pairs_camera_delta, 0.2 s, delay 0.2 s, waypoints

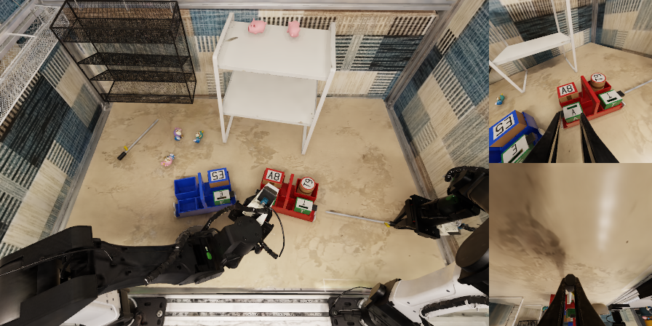R 439 173 710, -27 45 85, -21 84 -51, 13. L 51 93 645, 47 -53 70, 83 54 -14, 24. Camera 744, -1 -52 -86

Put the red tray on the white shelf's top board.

R: position x=-32 y=+9 z=-19 rotation rx=+1.4 ry=+2.1 rz=+4.4 grip=-12 | L: position x=+46 y=+41 z=-2 rotation rx=+12.7 ry=+7.6 rz=-21.8 grip=-1
